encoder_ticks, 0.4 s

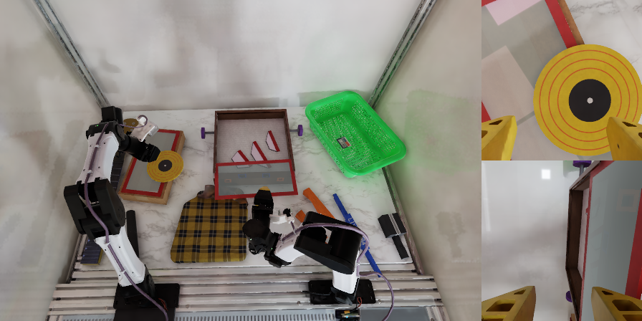R joints 64 108 31 65 73 99, 297 -76 124, 98 -17 -6, -7 -4 -100, 39. L joints 12 115 102 -57 22 42, 464 332 147, 37 -31 -87, -57 -82 6, 60. Camera -104 1 986, 52 0 -85, -2 -100 -1
2778,3281,2405,2789,2873,3170,39,2189,3359,3203,1395,2300,2521,60

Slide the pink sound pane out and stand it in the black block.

2783,3402,2385,2939,2900,3198,40,2189,3359,3203,1395,2300,2521,60
